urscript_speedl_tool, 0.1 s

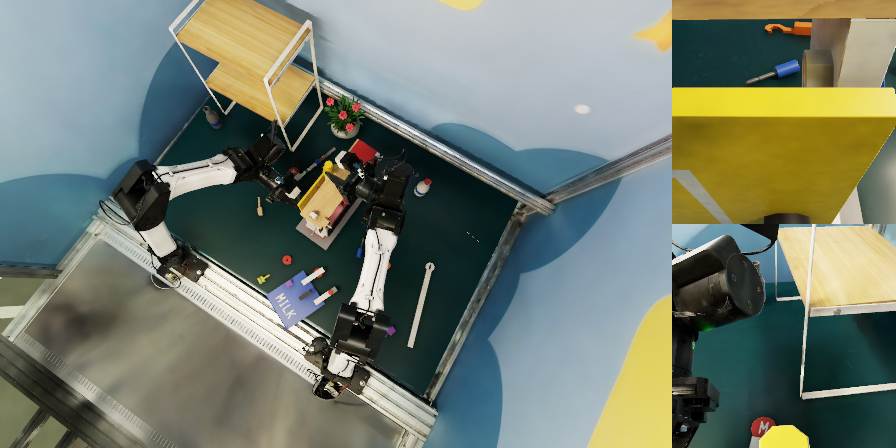R 3 759 309, -74 28 61, 63 0 78, 40. L -102 895 252, 73 41 -55, -60 -1 -80, 17. Camera 1007, 1 98 21, 100 -1 0

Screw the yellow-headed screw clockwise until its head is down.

speedl(in_tool([-0.006, -0.005, 0.027, 0.02, -0.03, 0.01]), a=5) # right
rq_move(140) # right
speedl(in_tool([0.000, 0.000, 0.000, 0.00, 0.00, 0.00]), a=5) # left
rq_move(255) # left
